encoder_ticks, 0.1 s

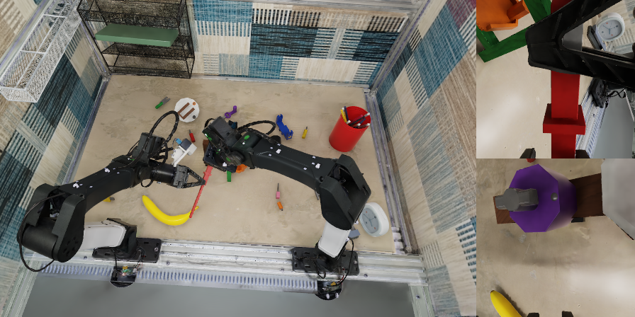R joints 55 100 79 -37 1 65, 257 61 145, 30 43 -85, -11 -87 -48, 14. L joints -18 70 30 -17 58 -11, 192 95 124, 1 -90 -44, -42 -41 81, 25. Camera -184 -28 946, 49 1 -87, 6 -100 2
2674,3188,2951,1631,2054,2793,14,1848,2846,2393,1853,2712,1925,25

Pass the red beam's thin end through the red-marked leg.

2674,3188,2951,1632,2055,2793,0,1894,2831,2427,1745,2748,2007,26
